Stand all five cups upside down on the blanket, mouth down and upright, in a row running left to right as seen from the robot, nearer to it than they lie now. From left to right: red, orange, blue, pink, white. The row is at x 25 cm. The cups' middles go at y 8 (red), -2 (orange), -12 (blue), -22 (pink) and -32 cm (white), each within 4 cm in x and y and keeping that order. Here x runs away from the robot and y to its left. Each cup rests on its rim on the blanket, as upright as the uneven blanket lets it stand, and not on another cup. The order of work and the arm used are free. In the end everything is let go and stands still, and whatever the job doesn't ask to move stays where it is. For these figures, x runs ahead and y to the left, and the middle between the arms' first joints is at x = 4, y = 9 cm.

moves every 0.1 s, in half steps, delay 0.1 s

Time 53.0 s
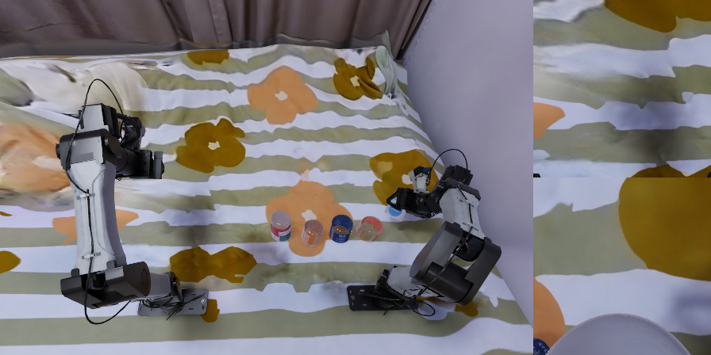C557 R610705355472584547593536492059 L423655355501589545600499500093

R510494461594446471500
R503496466597452467500
R496504474589462467500
R494512482581470468500
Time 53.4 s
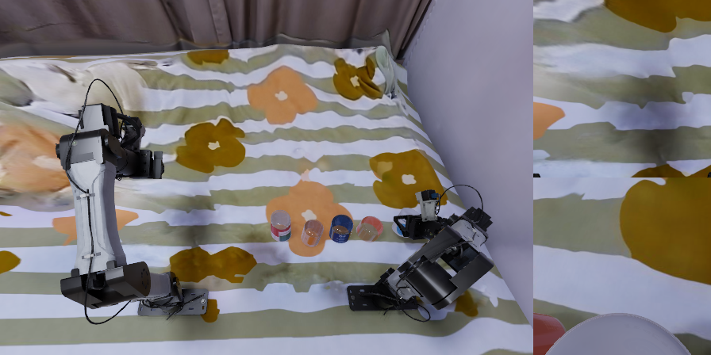C557 R614711345468564570595523522059 L423655355501589545600499500093

R491516495560478476500
R492514501545486484500
R497502506531490489500
R498502504520496494500
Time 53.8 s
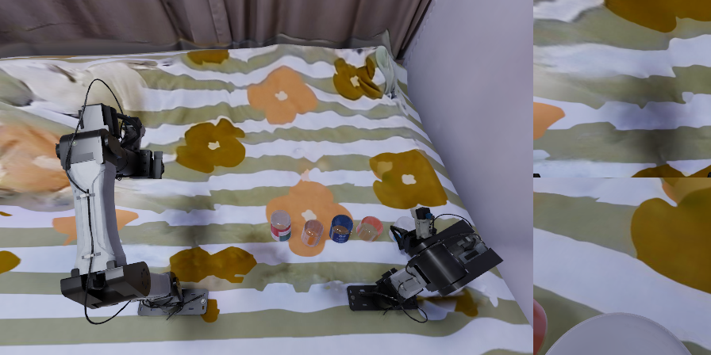C557 R613717344467548581594505535059 L423655355501589545600499500093

R498502500510498497500
R500502498
hold
R502502498
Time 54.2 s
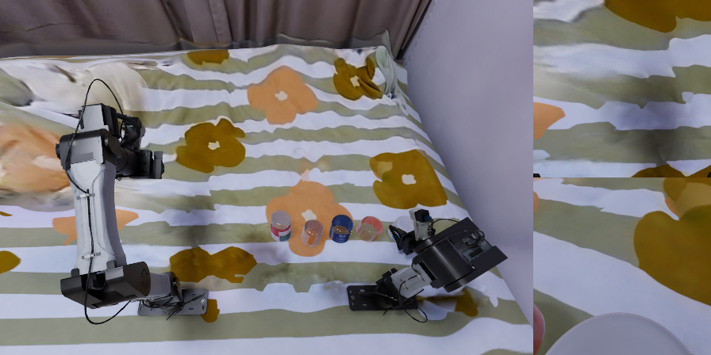C557 R613717344466543584593502537059 L423655355501589545600499500093

R504502498
R504502496
R504502496
R504502498
